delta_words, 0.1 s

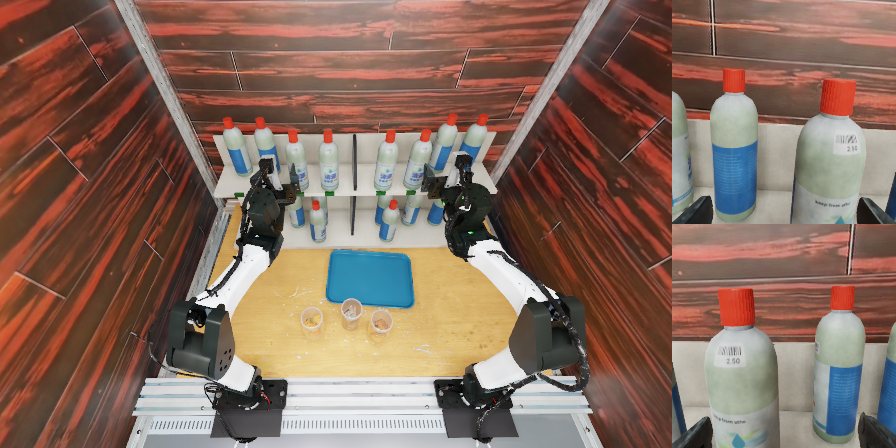R 294 502 615, -10 -15 98, 99 1 10, 80. L -166 495 604, -1 -18 98, 100 -5 0, 80. Camera 902, -1 78 63, 100 1 0

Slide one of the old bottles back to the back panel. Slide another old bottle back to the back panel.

R left 1 down 54 away 7 tipnear 9 cw 1 tipright 1 open 1 L right 4 down 54 away 9 tipnear 9 tipleft 2 open 1
